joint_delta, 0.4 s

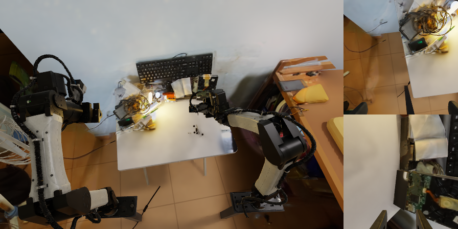R joints 21 105 61 7 5 -79, 469 -142 91, 77 20 -61, 62 4 79, 36. L joints 13 77 98 -84 7 11, 275 355 301, 47 -1 -88, 1 -100 2, 94. Camera -106 37 848, 56 0 -83, -3 -100 -2

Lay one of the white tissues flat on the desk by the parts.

R510615582600451382497
